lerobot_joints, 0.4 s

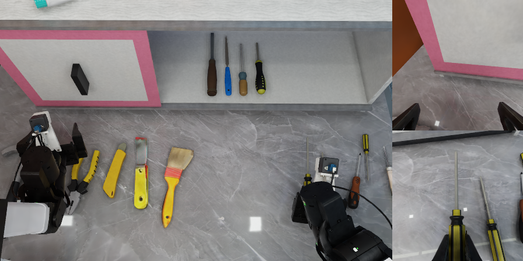R joints 28 40 17 -26 23 28, 218 -261 70, 69 -7 -72, -13 -99 -3, 20. L joints -1 90 15 58 -13 -2, 361 339 84, 92 22 -34, 20 -98 -8, 96. Camera -1 -9 879, 42 1 -91, 0 -100 -1
{"right_j1.pos": 28.1, "right_j2.pos": 40.4, "right_j3.pos": 16.6, "right_j4.pos": -26.1, "right_j5.pos": 22.8, "right_j6.pos": 27.9, "right_grip.pos": 21, "left_j1.pos": -1.1, "left_j2.pos": 90.1, "left_j3.pos": 14.6, "left_j4.pos": 57.8, "left_j5.pos": -13.1, "left_j6.pos": -1.6, "left_grip.pos": 100}

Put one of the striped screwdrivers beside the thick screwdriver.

{"right_j1.pos": 25.3, "right_j2.pos": 45.2, "right_j3.pos": 25.5, "right_j4.pos": -31.4, "right_j5.pos": 20.0, "right_j6.pos": 24.8, "right_grip.pos": 1, "left_j1.pos": -1.1, "left_j2.pos": 90.1, "left_j3.pos": 14.6, "left_j4.pos": 57.8, "left_j5.pos": -13.1, "left_j6.pos": -1.6, "left_grip.pos": 100}
